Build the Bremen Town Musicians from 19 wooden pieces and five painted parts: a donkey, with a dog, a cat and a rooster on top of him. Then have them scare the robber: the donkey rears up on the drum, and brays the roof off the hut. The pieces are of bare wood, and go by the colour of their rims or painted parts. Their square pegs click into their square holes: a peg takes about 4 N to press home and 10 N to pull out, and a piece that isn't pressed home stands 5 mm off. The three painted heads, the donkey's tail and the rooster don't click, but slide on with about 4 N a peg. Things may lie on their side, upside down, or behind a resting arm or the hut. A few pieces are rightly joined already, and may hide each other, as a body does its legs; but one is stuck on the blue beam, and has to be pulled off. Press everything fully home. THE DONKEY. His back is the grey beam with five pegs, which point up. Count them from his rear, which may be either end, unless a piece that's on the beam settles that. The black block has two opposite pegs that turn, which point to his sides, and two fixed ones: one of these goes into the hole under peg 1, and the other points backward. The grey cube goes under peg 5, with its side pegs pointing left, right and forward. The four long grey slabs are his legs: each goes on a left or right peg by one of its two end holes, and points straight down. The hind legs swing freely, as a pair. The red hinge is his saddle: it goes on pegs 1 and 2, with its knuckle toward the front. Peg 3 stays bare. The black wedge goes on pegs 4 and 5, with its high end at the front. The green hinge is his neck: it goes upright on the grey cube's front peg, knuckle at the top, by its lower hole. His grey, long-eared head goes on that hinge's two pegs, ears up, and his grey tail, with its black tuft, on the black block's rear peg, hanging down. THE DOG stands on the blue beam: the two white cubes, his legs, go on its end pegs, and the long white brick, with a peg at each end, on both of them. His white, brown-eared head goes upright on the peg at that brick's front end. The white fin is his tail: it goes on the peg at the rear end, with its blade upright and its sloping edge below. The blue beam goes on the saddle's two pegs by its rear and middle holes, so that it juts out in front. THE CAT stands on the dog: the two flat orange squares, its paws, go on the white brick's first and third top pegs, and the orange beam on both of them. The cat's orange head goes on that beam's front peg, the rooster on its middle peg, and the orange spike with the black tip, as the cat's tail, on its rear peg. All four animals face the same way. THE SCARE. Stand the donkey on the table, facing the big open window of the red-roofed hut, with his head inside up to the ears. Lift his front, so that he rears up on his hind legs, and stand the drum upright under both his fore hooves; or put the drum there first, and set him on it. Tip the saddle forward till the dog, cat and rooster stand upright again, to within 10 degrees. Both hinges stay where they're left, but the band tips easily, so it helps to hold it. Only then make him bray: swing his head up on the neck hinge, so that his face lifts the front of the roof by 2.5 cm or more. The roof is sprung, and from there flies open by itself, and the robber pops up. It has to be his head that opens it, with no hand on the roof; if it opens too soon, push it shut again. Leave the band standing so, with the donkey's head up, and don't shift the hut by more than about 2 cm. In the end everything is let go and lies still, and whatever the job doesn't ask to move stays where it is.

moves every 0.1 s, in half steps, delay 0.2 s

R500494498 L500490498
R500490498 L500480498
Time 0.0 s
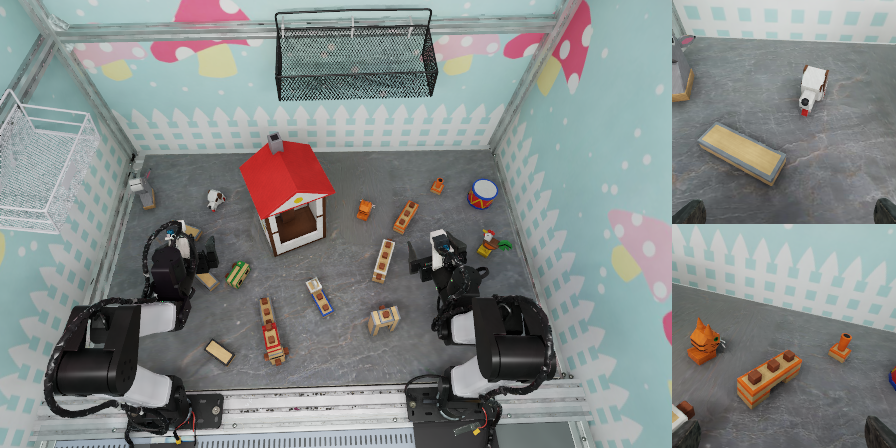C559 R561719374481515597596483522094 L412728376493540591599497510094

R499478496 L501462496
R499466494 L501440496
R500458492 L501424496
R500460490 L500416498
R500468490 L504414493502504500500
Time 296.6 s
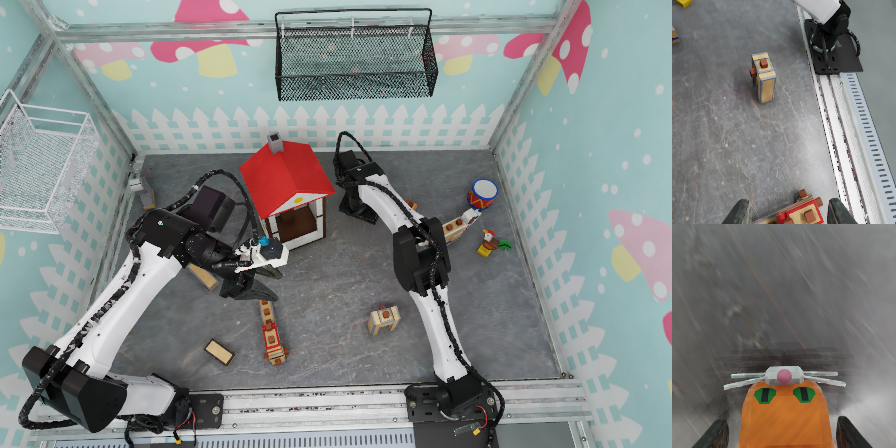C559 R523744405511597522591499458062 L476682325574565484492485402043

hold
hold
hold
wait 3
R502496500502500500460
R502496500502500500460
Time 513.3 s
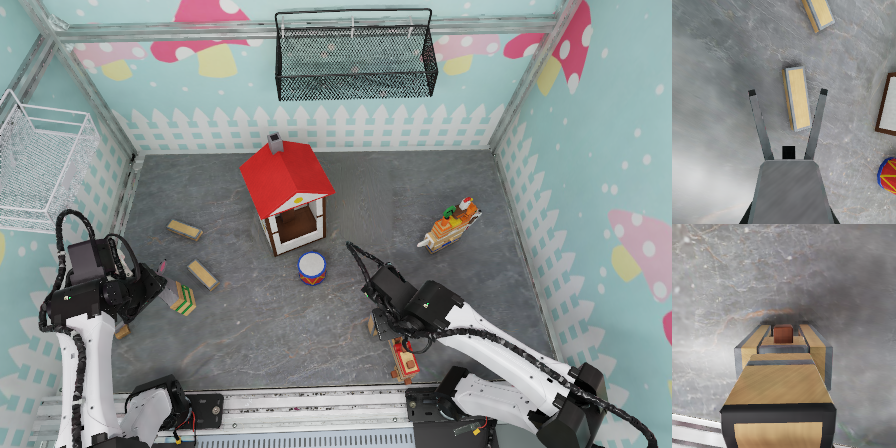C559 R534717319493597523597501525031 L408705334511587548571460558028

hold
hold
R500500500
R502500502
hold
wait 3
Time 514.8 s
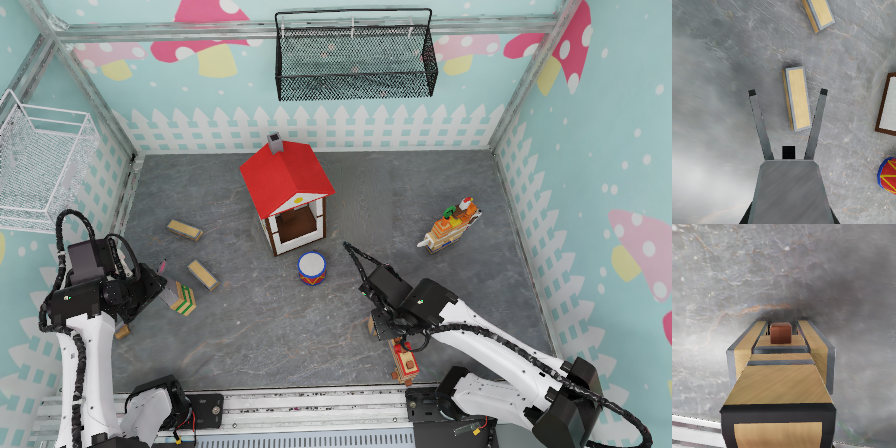C559 R534719319496598519597499525031 L408705334511587548571460558028

R500500500
R500496500502500502490
R500496500
R500496500
hold
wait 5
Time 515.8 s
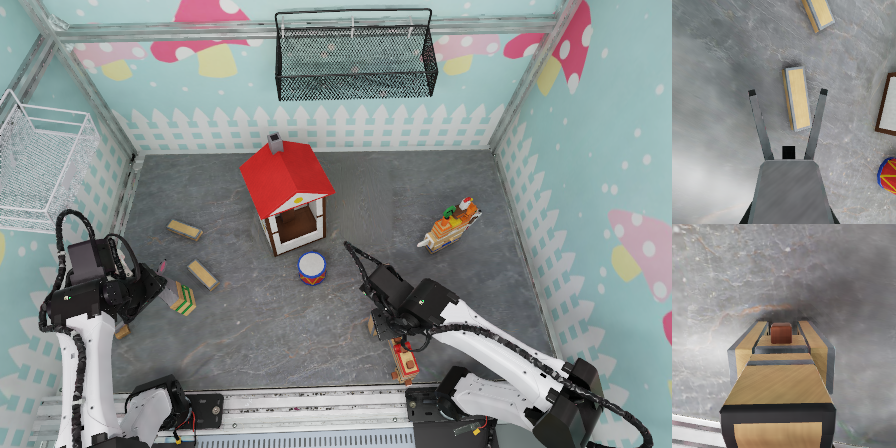C559 R534719319495598520597500525031 L408705334511587548571460558028

R503508497502500498490
R503514495506500499490
R509522488501500496490
R514524485495500493490
R520532476488500487490
R526540467483500484490
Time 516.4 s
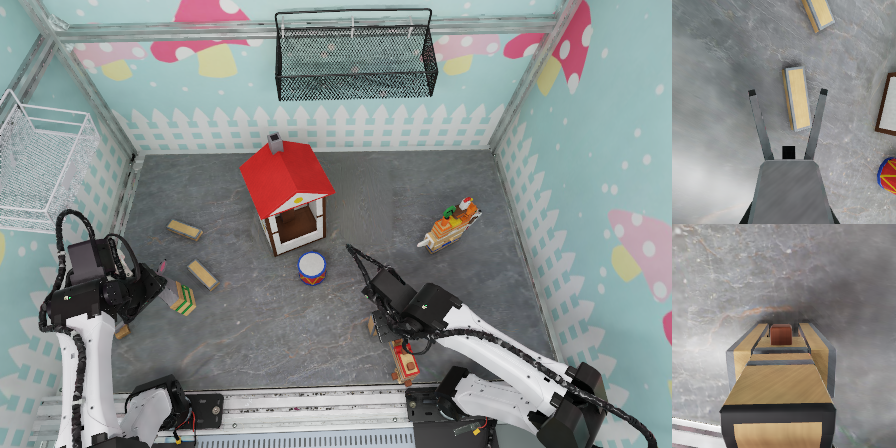C559 R534720319493597522597501526031 L408705334511587548571460558028

R531540460480500481490
R532538456476500480490
R532538458478500481490
R532538458478500481490
R532538458478500481490
R532538458478500481490
R532538458478500481490
R532538458478500481490
R523528470485502486490
R516520483490502490490
R507510495497502495490
R499500504502502498490
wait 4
R500492502
R500482502
R500462502
R500446502
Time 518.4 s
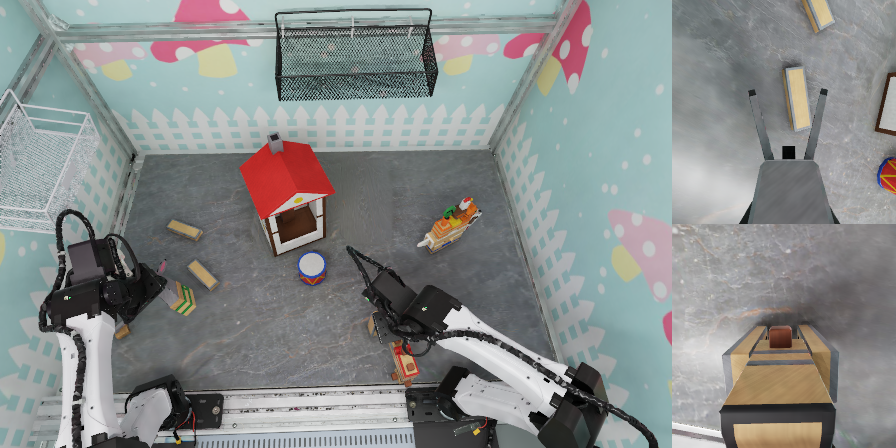C559 R535721319493597522597501526031 L408705334511587548571460558028

R496434509502496500490 L519508506502510498490
R495436511498492502490 L537514510507520497490
R495452515495482503490 L560522517511532496490
R492466517493474505490 L573528520515540495490
R488478516490468508490 L578524525522544495490
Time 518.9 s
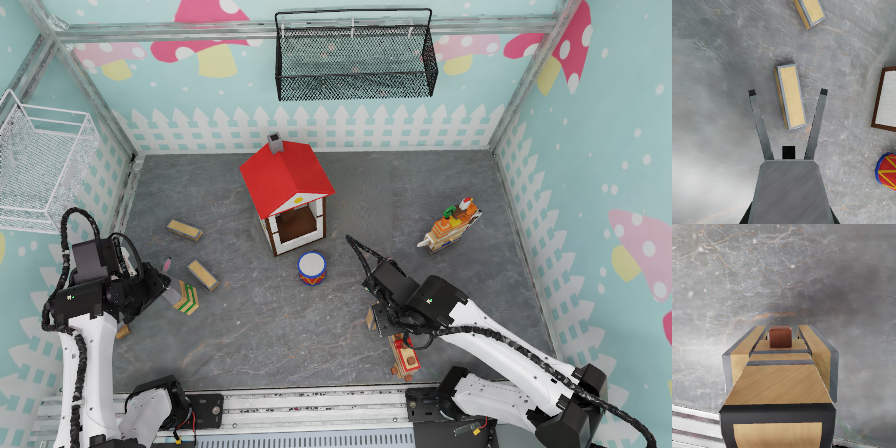C559 R533711321491597523596502527031 L411706335514586549574458553028

R480482516492462510490 L580518528526544493490
R474482517495458515490 L577510531530544492490
R471480518496454518490 L577506531532544493490
R469478522500452520490 L575500531537542492490
R466478525504452521490 L578494529539542492490
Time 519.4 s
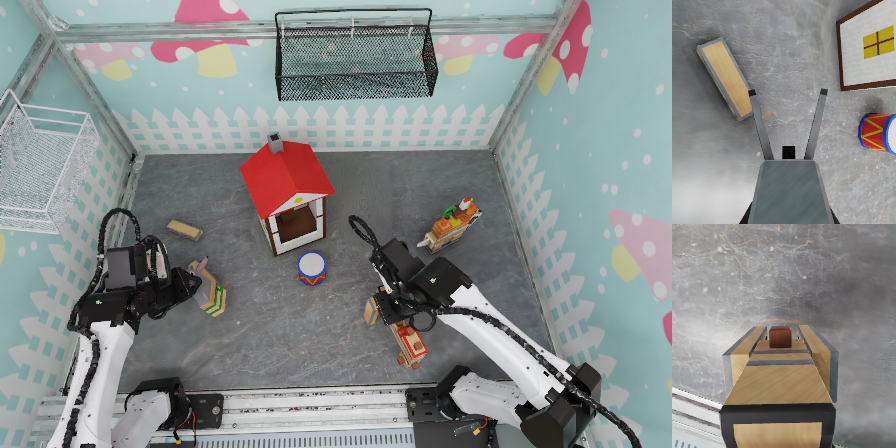C559 R532709325485598515590507543031 L427711339533579552583450523028

R464478525505450524490 L576486527541542491490
R461478526507450526490 L574480526543542491490
R461478526509448526490 L572476526543542491490
R461478526510448529490 L571472522545540489490
R462478524512448529490 L569466519547540490490
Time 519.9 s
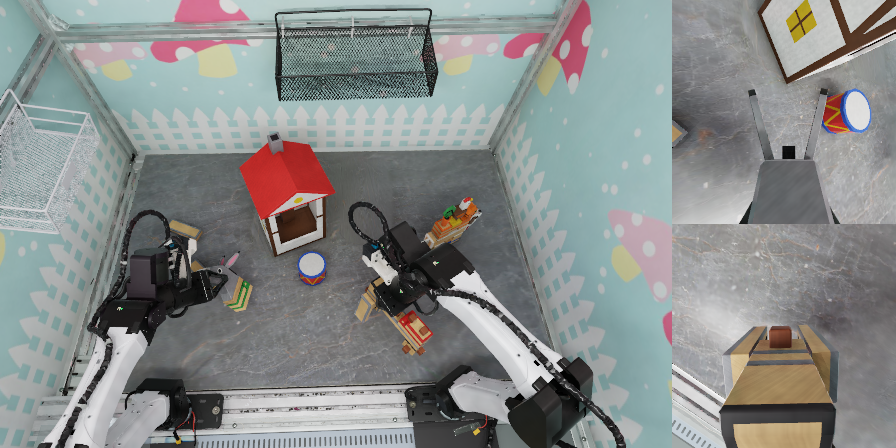C559 R530708329474596510578515561031 L440712342549567555583444494028

R463476527514448532490 L568464517547540490490
R464474525517448532490 L567458513549538490490
R464474525519448533490 L567454511552538489490
R462474522521448533490 L564454506552538489490
R463476521521448533490 L560450505552536489490
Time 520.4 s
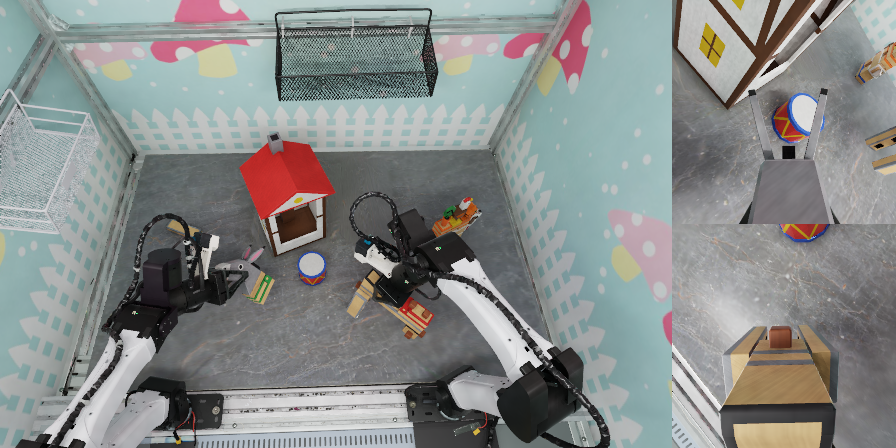C559 R526708333460591504555520581031 L454707344567549556573445460028

R465476521521450533490 L559446501554536489490
R467474521523450534490 L558444496554536487490
R467474519525452534490 L555442492554534487490
R469474518525452536490 L552440489556534488490
R470474516527454537490 L550438484558532488490
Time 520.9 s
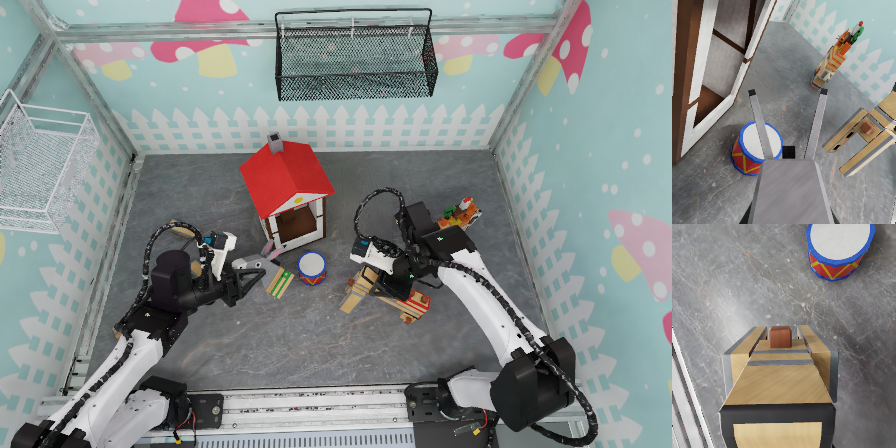C559 R524708336449586501532518593031 L463701344580532551560453435028

R472476514525454534490 L549438480558532488490
R473478512527456535490 L546440475558532488490
R474480509525458534490 L545440473558530488490
R476480509527460535490 L543442471558528488490
R478482505525462534490 L542442466558528486490
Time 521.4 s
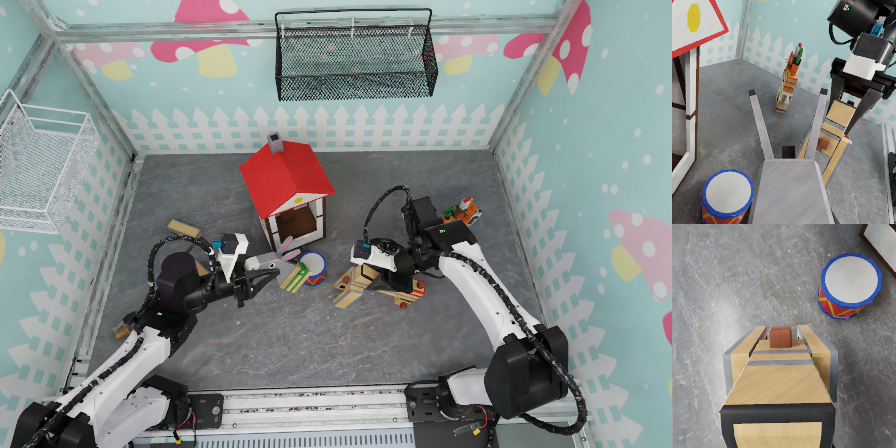C559 R522707340438579498507507600031 L473692342590514541543471414028

R479486502522464531490 L541446464558528486490
R482490498518468531490 L537452463554524485490
R482490496513476525490 L527462469545518489490
R485488495509482523490 L526474475537514490490
R485486493504488519490 L524484483530510492490
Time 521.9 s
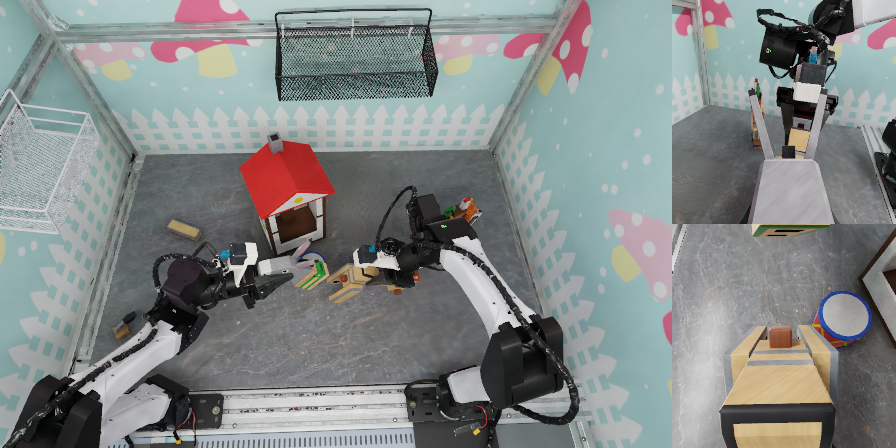C559 R520707342430572496487493599031 L481684336597498525525494403028

R487486493502490519490 L525492489524508493490
R489488494499492516490 L521494490522504495490
R489490494499494516490 L514490493520502494490
R489490494497496516490 L513494497516500493490
R490488492495496515490 L511498505511498494490
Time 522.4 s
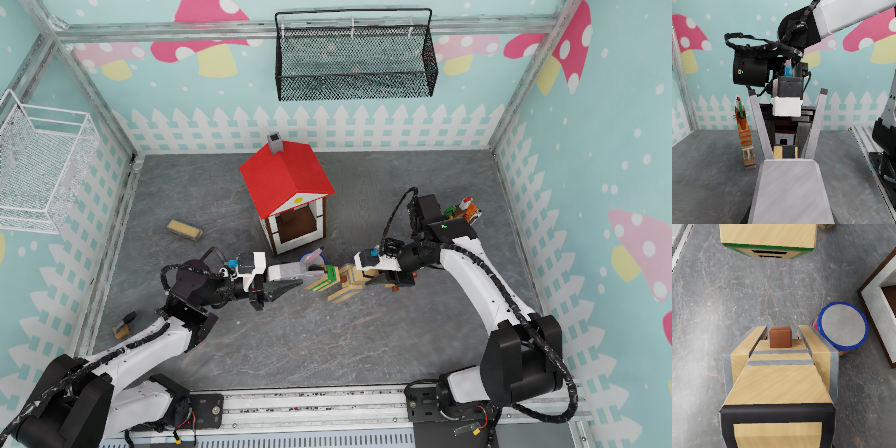C559 R520707342428570496482487598031 L486682333598493517517506402028

R490486492495496515490 L513504507509496496490
R490486492495496513490 L509500506507494495490
R490486492495496513490 L505494505509494496490
R490486492495496513490 L500492508507494495490
R490486492495496513490 L498494508507494495490
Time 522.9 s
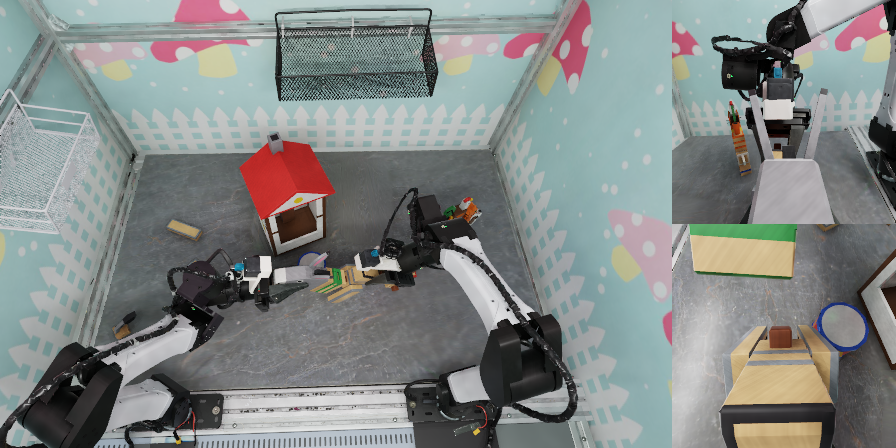C559 R520707342428569496482487597031 L489683332599492514514509401028

R490488492495496513490 L498494508505494495490
R490488492495496513490 L498494508505494497490
R492488492495498513490 L498496508505494497490
R491488494495498511490 L498496508505494497490
R493490494495498511490 L498496508505494497490
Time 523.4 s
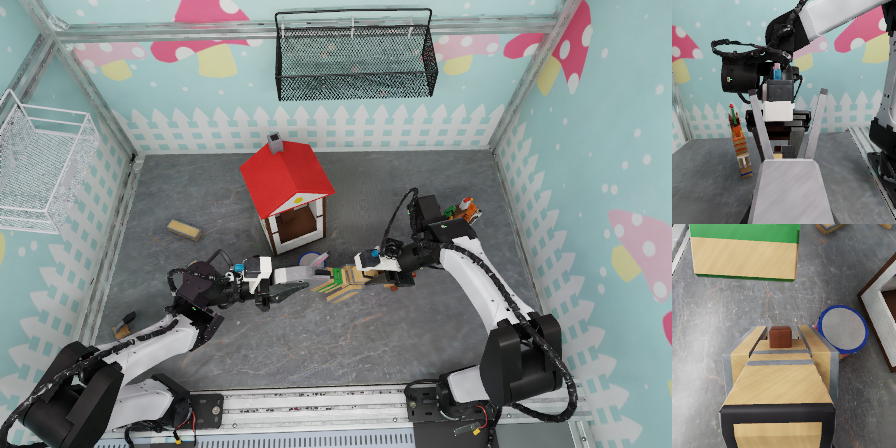C559 R519707342427568496481486597031 L489683332599491513514510401028

R492490492495498511490 L498496508505494497490
R492490492495498511490 L498496508505494497490
R493490492494498509490 L498496508505494497490
R493490494496498509490 L498498508503494497490
R493490494496498509490 L499500506
R493492494496498509490
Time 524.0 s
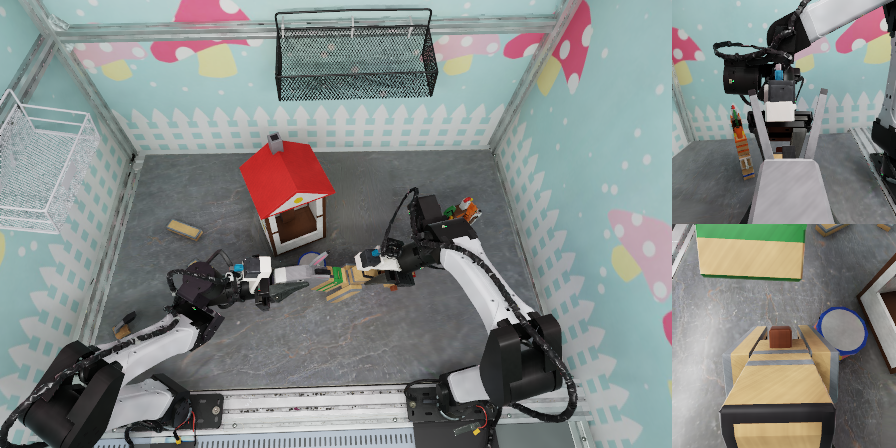C559 R519706342427568495481486597031 L489682333598490514515511402028

R493490494496498509490
R493490494496498509490
R493492494496498509490 L500504500
R493492494496498509490
R493492494496498509490
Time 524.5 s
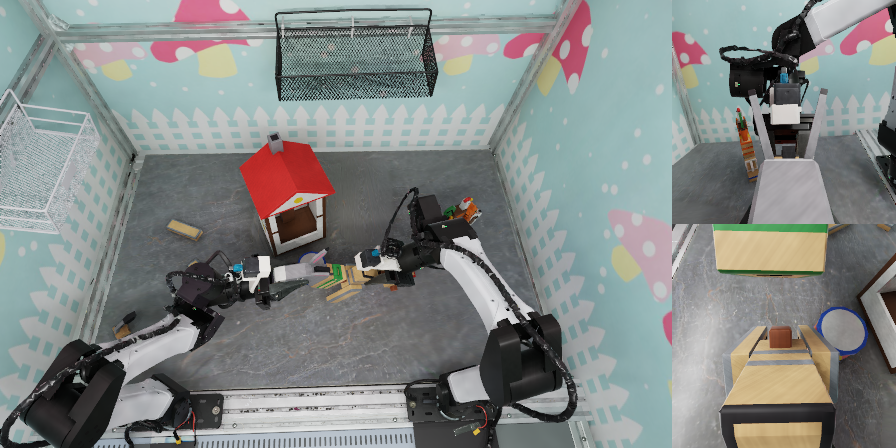C559 R519706342427568495481487597031 L489682333598489516517512402028

R493490494496498509490
R493490492496498509490
R493492494496498509490
R495494495496498507490
R495494495496498507490
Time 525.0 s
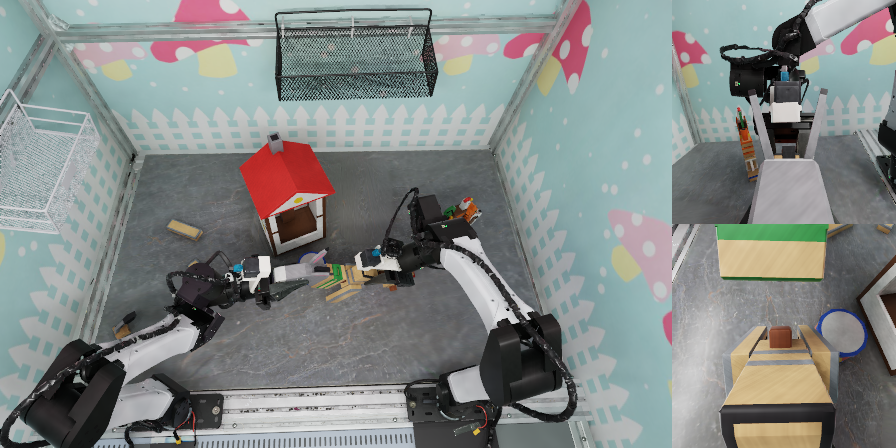C559 R519706342426567495481487597031 L489682333598489516517512402028

R495494495494500507490
R495494495494500507490
R495494495495500505490
R495494495497500505490
R495494495497500505490
R495494495497500505490
R495494495497500505490
R495494495497500505490
R497496495497500505490
R497496495
R498496498
hold
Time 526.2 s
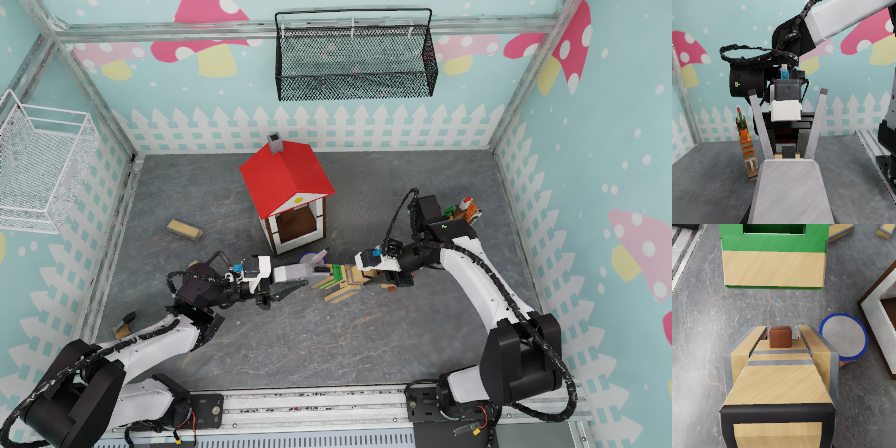C559 R518706341425566494481487597031 L489682333598489516517512402028

hold
hold
R500498500 L505508497502498500490
R500500500500500500490 L507512495
L511514496504496499490
L510506500509492496490
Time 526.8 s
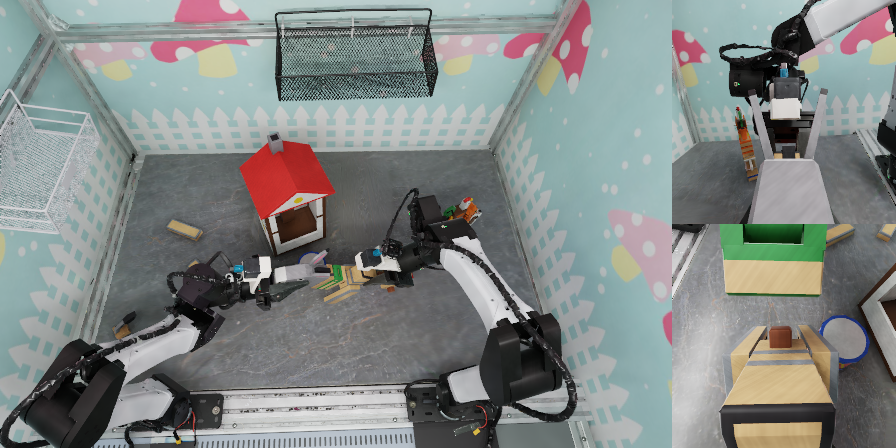C559 R518706341424565494481487597031 L489683333598489516517511402028

L511492506513492495490
L508480510516494493490
L508472512516496493490
L504470509514496493490
L505468507514498493490
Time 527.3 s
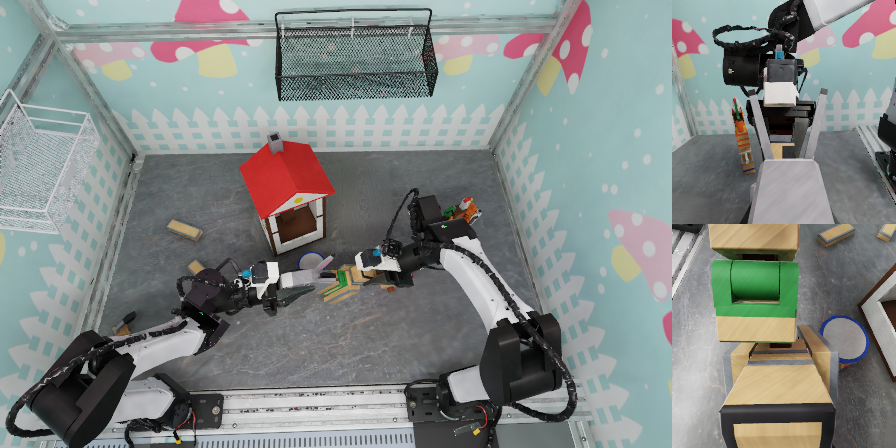C559 R518706341424565494481487597031 L492687333598491518519509402028

L503474505511498494490
L501480504509498496490
L501480504509498496490
L499480504509498496490
L499480504509500496490
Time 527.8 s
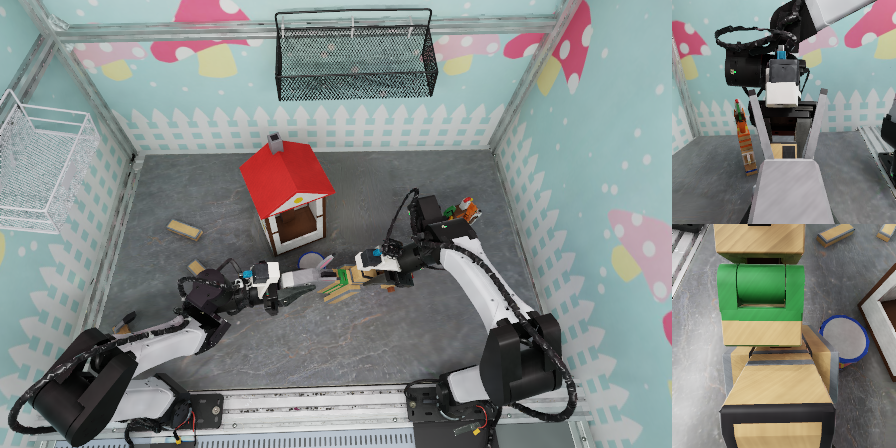C559 R518706341424565494481487597031 L492687333598490518519510402028

L500480502509500496490
L502480502509500496490
L502480502509500496490
L500480502509500496490
L500480502509500496490
L500480502509500496490
L502480502509500496490
L500480502509500496490
L500482502509500496490
L502482502509500496490
L501484504509500496490
L502484502509500498490
L500482502507500497490
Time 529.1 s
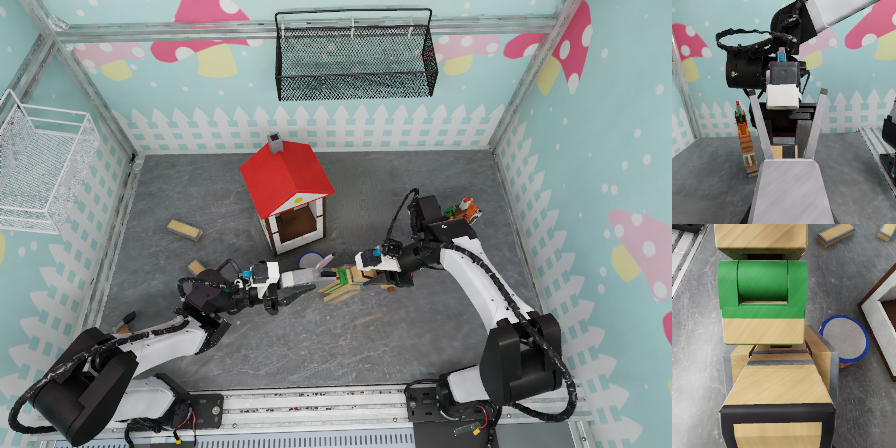C559 R518706341424565494481487597031 L492687333598489518520511402028

L500482502507498497490
L500482502507498497490
L500482502507500497490
L500482502507500497490
L500482502507500497490
L500482502507500497490
L500482502507500497490
L500482502507500497490
L500484502507500497490
L500488500507498497490
L500492498
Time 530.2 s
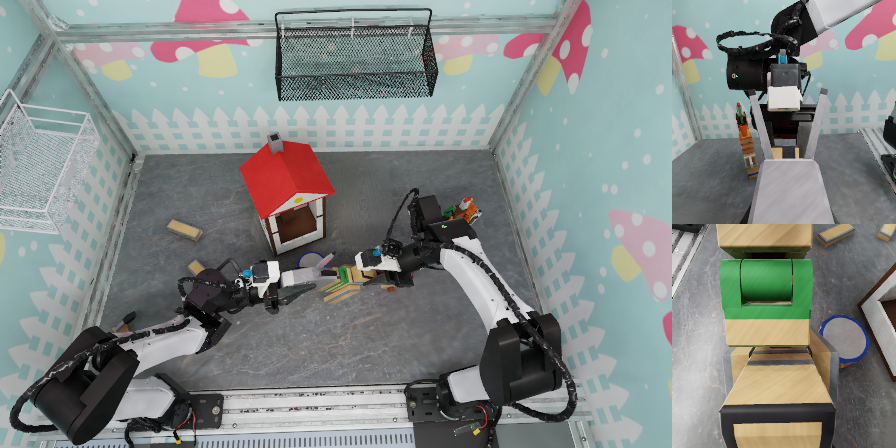C559 R518706341424565494481487597031 L492686333598488518520512403028

L500492498
L498494500
R498496498499500504490 L497492497505500497490
R493492496498498508490 L497490497509500496490
R493490496498498508490 L497490495509500496490
R493490496498498508490 L497492495507500497490
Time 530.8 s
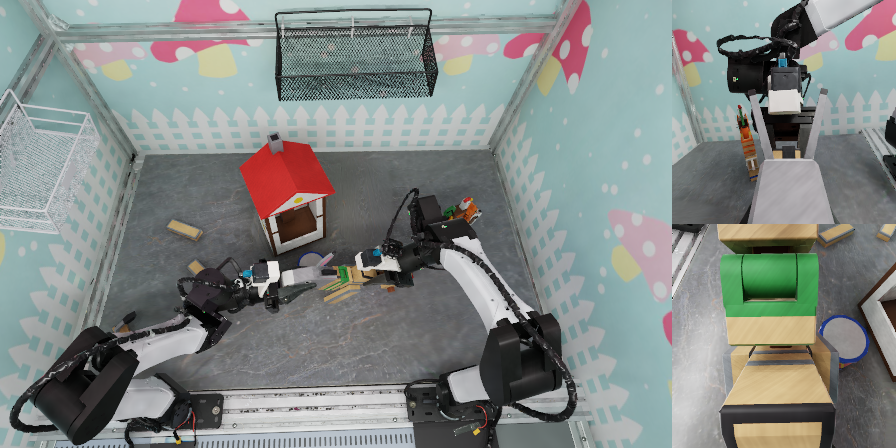C559 R518706341424565494481487597031 L492685333598488518520513403028

R493490496499498506490 L498498498
R495492497499498506490
R495492497499498506490
R496494499 L498502498500502500490
R496496499499500504490 L498502498498502500490
R498496500
R496496499
R497496497
R498496498
R498496498 L500504498
R497494497 L500504498
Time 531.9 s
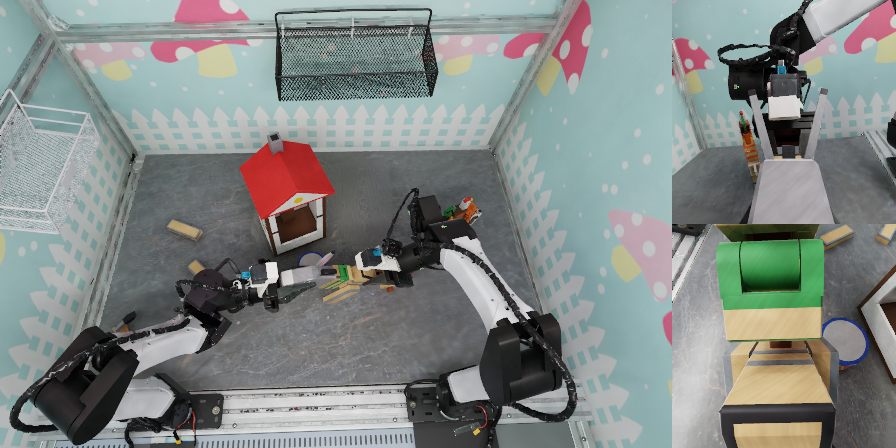C559 R518705341424564494481487597031 L492684333597486518520516403028

R498494500 L500504498
R498494498 L500506500
R497494497 L500506500
R497494497 L500506500
R497494497 L500506500
R498494498 L500506500
R498494498 L500506500
R498496498 L500506500
R498494500 L500506500
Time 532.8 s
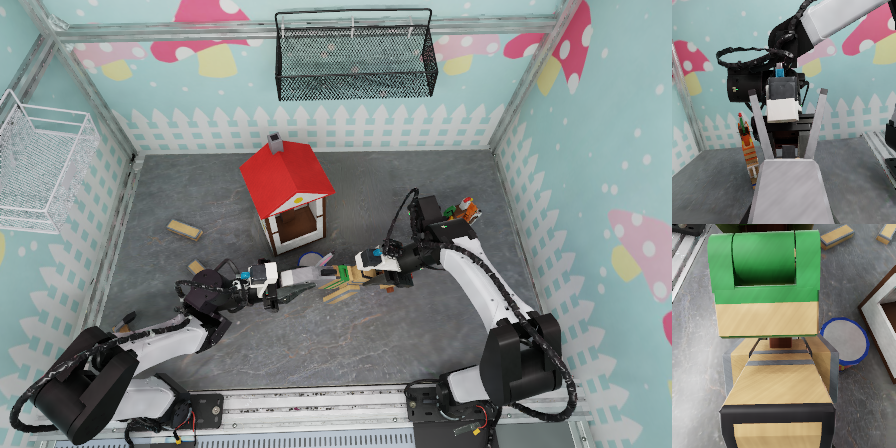C559 R518705341424564493481487597031 L492684333597486517519516403028

R498494498 L500506500
R496494499 L500506500
R498494500 L500506500
R498494500 L500504500
R496494499
R498494500
R498494500
R496494499
R498494500
R498494500
R497494497501498504490 L500500500502500500490
R495492497501496506490 L500498500504500501490
R495492497501496506490
R495492497501498506490
R497494497
R497494497
R500498500502498502490
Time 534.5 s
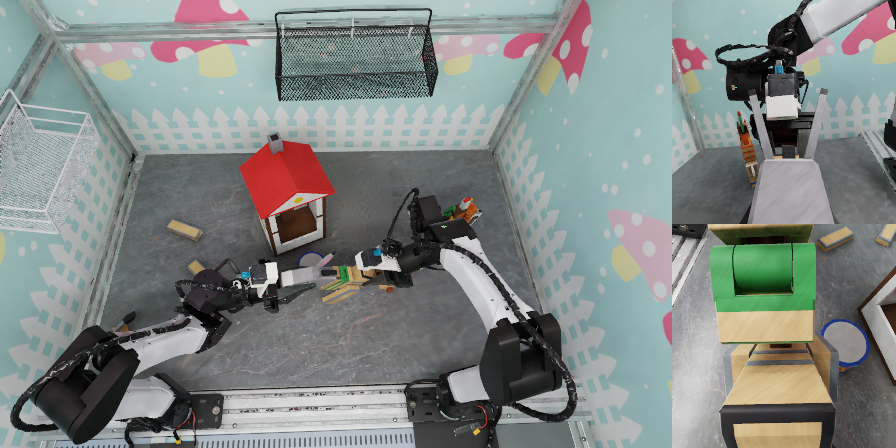C559 R518705341423564493481488597031 L492684333598486517519515403028

R502500500502498498490
hold
hold
hold
hold
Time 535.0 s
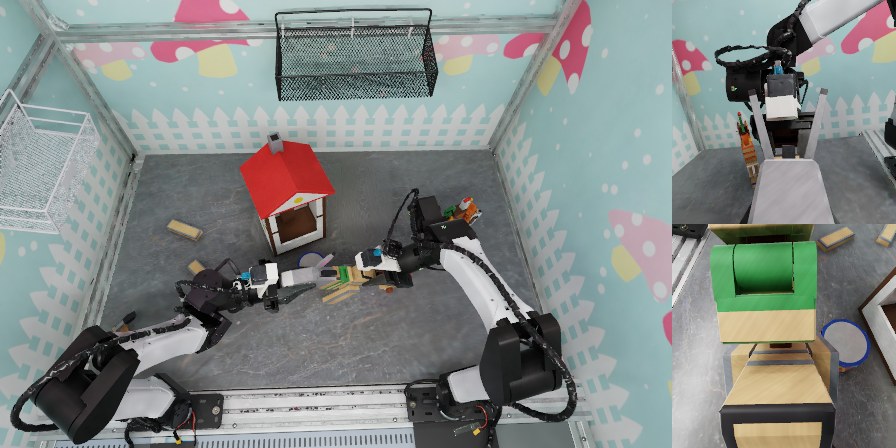C559 R518705341423564493481488597031 L492684333598486517519517403028

R500500500502498500490 L500500500502500500490
R498502500503496503490 L500500500504500501490
hold
hold
hold
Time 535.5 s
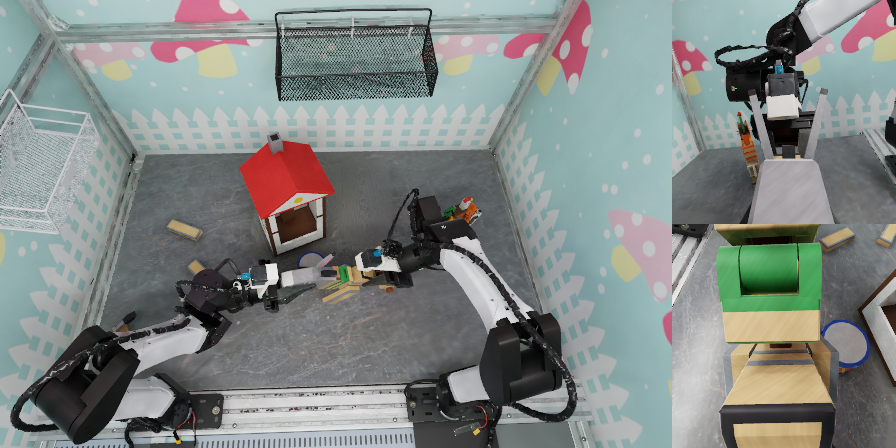C559 R518705341423564493480487597031 L492684333598486517519517403028

hold
hold
R498500500498500502490
hold
hold
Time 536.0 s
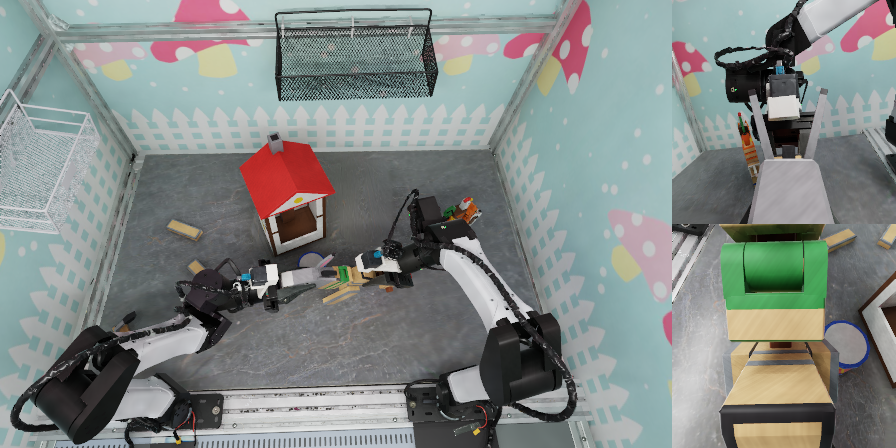C559 R518706341423564493479486597031 L492684333598486517519518404028

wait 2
R496494499497500503490
R495490497499498506490
R493488496498498508490
R493488496498498508490
R495490497
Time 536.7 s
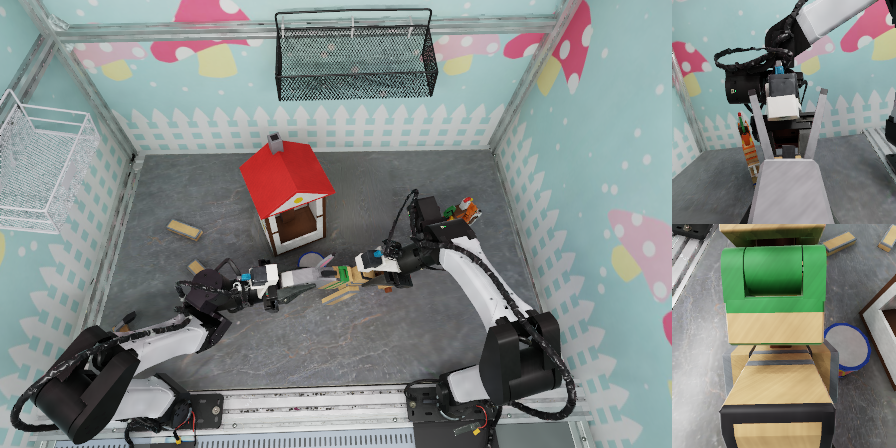C559 R517705341422562492479486597031 L492684333598486517519518404028

R497490497
R497492497
R498492498502500502490
R498494498
R498492498
R498494498
R498492498
R498494498
R497492497
R498494498
R498494498
R498492498
R497492497
R498492498
R498494498
R498494498
R497492497
R498492498
R498494498
R498494498
R498492498
R498494498
R498494498
R498494498
R498494498
R498494498
R498494498
R498494498
R495490497501498504490 L504512501496498501490
R491486496500498508490 L508524502491494502490
R483476492499494514490 L512540503487494505490
R478464489500492520490 L515554505481496510490
R467448481500490529490 L515572505476498515490
R457434474500486537490 L518590504469500520490
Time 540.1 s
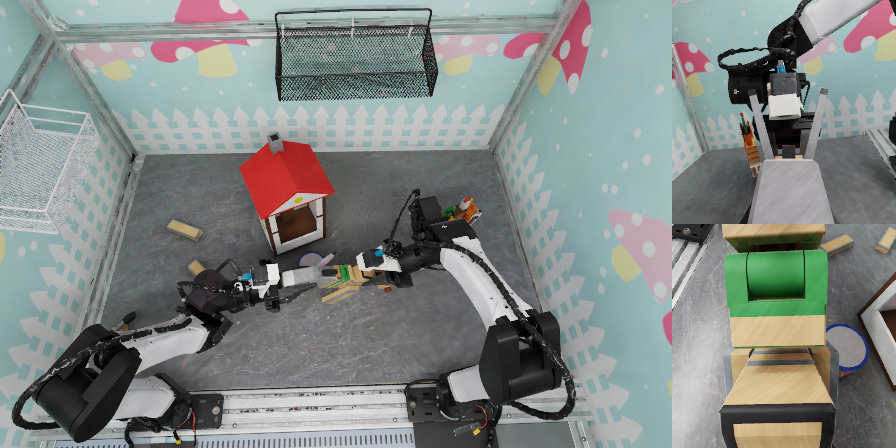C559 R518705341421561493480486597031 L493684333597486518520518404028

R452424469499482543490 L518600502464500523490
R445410463499480549490 L518610500459500528490
R443410463499478549490 L516608500459500528490
R443410463498478549490 L515608497459500528490
R443410463499478549490 L515606497461500528490
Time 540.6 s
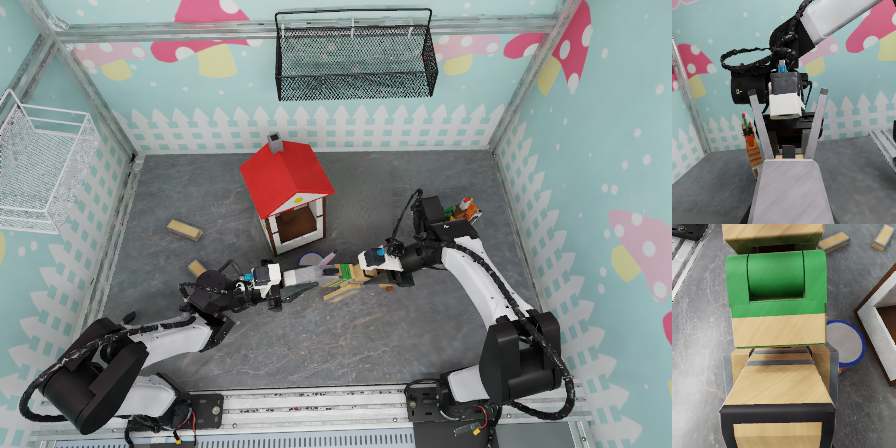C559 R519705342421561494481486597031 L493685334597485518521519404028

R443410463498480549490 L515606497461500528490
R443410463498480549490 L515606497461500528490
R443412463498478549490 L515604497461500526490
R443412461498478549490 L515604497459500528490
R443410461498480549490 L515606497459500528490
R453430469498484538490 L513586499469500522490
R460444475497486530490 L513568499474500517490
R466456478497488524490 L511558498479500514490
R466456478497488524490 L512558501478500516490
R471464481498490518490 L511548498481500512490
R477470483497492514490 L509542498483498511490
R479476485497492512490 L509536498486498507490
R483480486498494510490 L507530497488500508490
R484484488498494508490 L505524497490500506490
R488490489497496505490 L505520497493500505490
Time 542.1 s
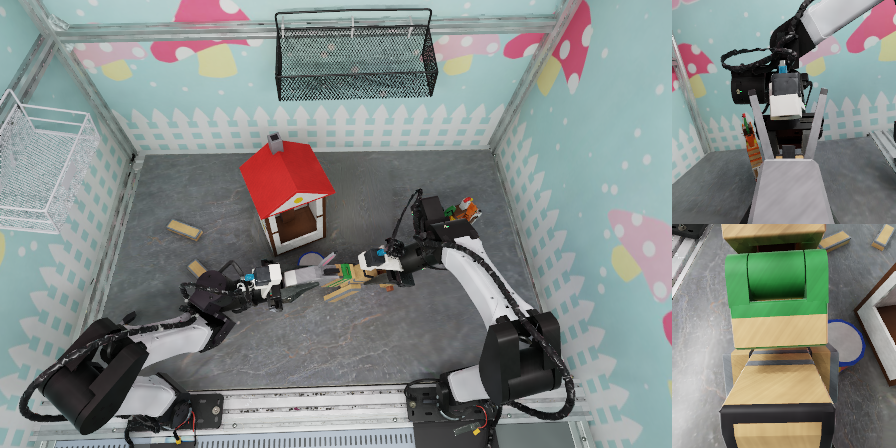C559 R519706342422562494481485597031 L494685334597485519521519404028

R492494492498496502490 L505514497495500503490
R492496492 L503512497
R492496492 L503512497
R492496492 L503512497
R492496492 L503512497
R492496492 L503512497
R492496492 L503512497
R492496492 L502512498
R493496494 L502512498
R493494496 L502512500
R493494496 L502512500
R494494501502498502490 L502514498
R495494503502500500490 L501516496493500503490
R497496505 L501518494493502503490
R498496508504500499490 L502522492493502505490
R502496511 L502524492493502505490
R503496513505502497490 L502526490490504506490
R504498517507502497490 L501528488490504506490
R506498520507504495490 L501530486490506506490
R506498520507504495490 L501530486490506506490
R506498520507504495490 L501530488490504506490
R506496520507504495490 L500528490490504506490
R504496519507504495490 L500528490490504506490
R504498517507504497490 L500528490490504506490
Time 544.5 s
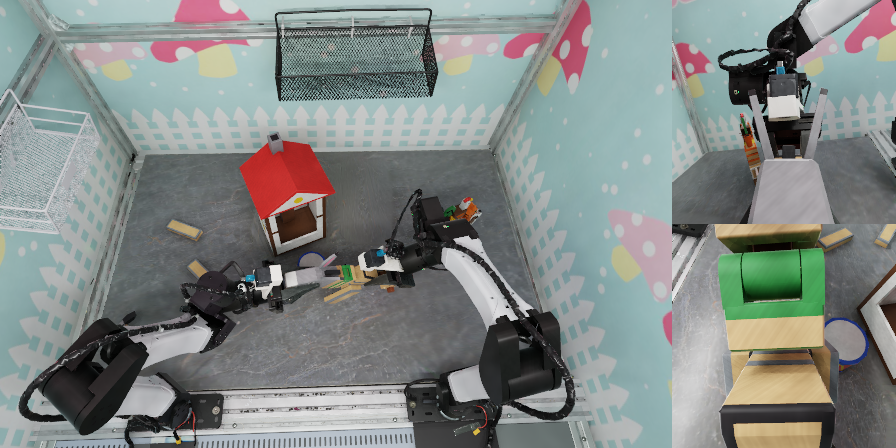C559 R519706342422563493481486597031 L494685333597485518521518404028

R505500515505502497490 L500528490490504506490
R503500513505502497490 L500526490490504506490
R503500513505502497490 L500524492491504504490
R503498515504502499490 L500522492493504505490
R503496513 L499520494493502505490
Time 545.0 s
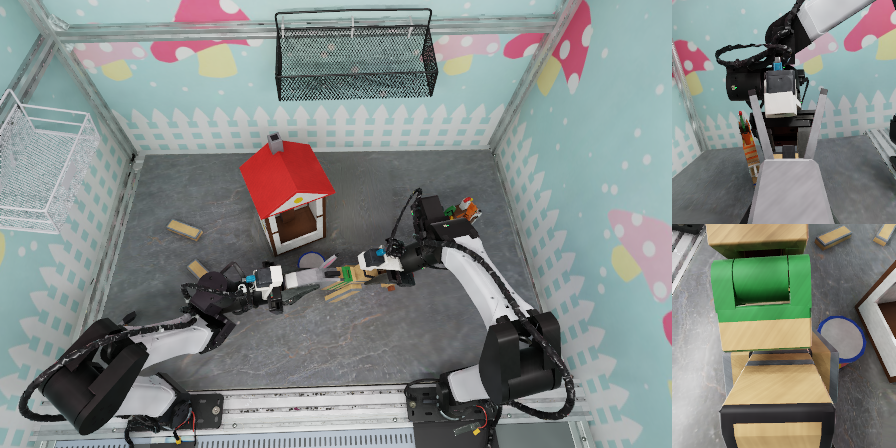C559 R519706342423564494481486597031 L494686333597486518520517404028

R501496513 L499516496493502503490
R501496513 L499514496495502503490
R501494513 L499514496495502503490
R501494513 L499514496495502503490
R501496513 L499514496495502503490
R501494513 L501514496495502503490
R501494513 L501510496
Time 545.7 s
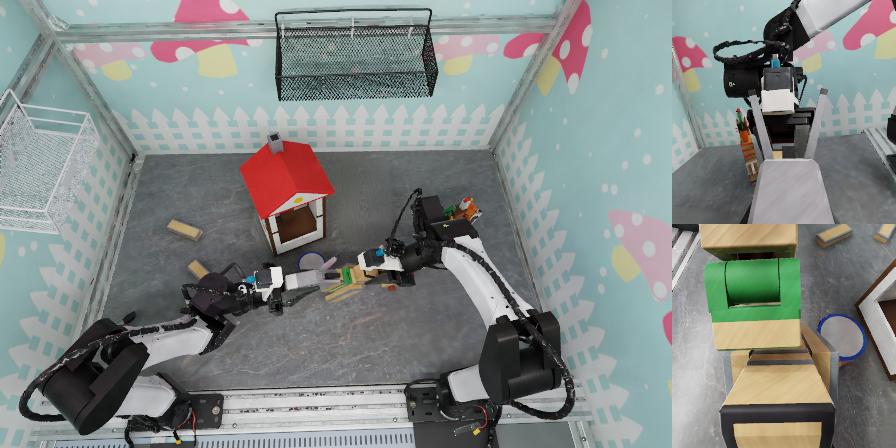C559 R519706342423564494481486597031 L494687332597486518520516403028

R499494512 L500508498
R501494513 L500508498
R501494513 L500508498
R501494513 L500508498
R501494513 L500506498
R499494512 L500506498
R499492512 L500506498
R500494510 L500506498
R500494508 L500506498
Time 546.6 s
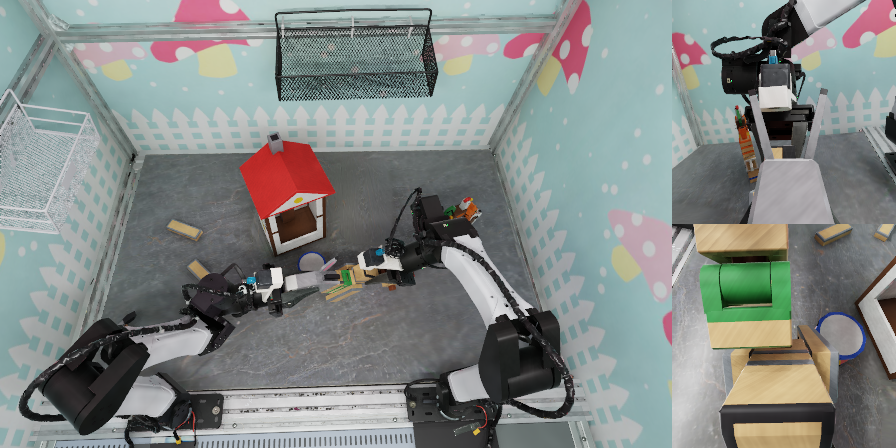C559 R519706343424565494481486597031 L494688332598487518520516403028

R500494508 L500504498
R500494508 L500504498
R501494506503502505490 L500510500498500500490
R499496504502502509490 L498516500497500497490
R502498502500504510490 L498514502499498494490
R500502500497504512490 L495508505502496492490
R499506496493504513490 L494500507504494491490
R497506493491504514490 L494490509507494487490
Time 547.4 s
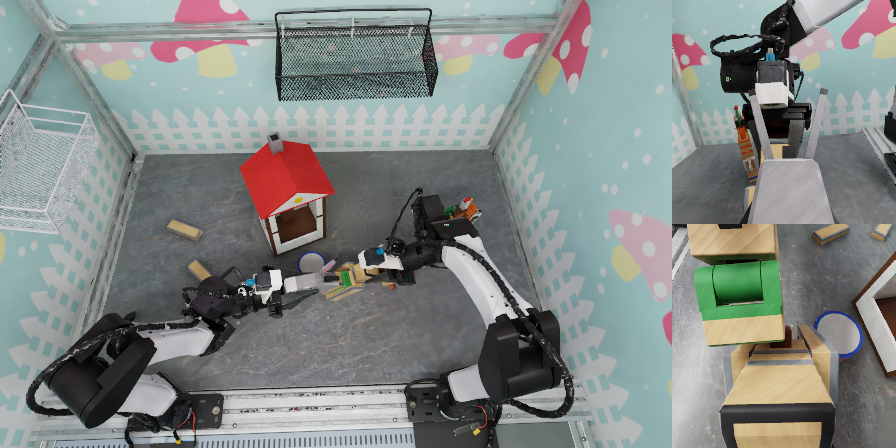C559 R520707343424564495482485597031 L494690332597486518520515403028

R497502493491502514490 L497480514509492488490
R496502491491502512490 L500472516509494488490
R494500490492502510490 L500468518508492490490
R494502489492500508490 L500466518508492490490
R495502487490500508490 L502464519510494490490
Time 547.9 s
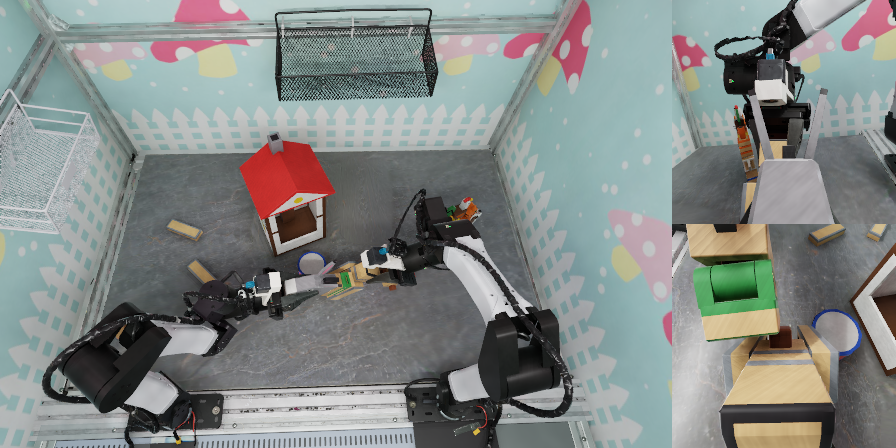C559 R520708344422562496483486598031 L494691332597483518520515403028

R495502487490500508490 L504462519512496490490
R495502485490500508490 L504460521512494490490
R493504484490500508490 L501460523512494490490
R494504482490500508490 L502462521512492490490
R492504482488498508490 L502462519512494490490
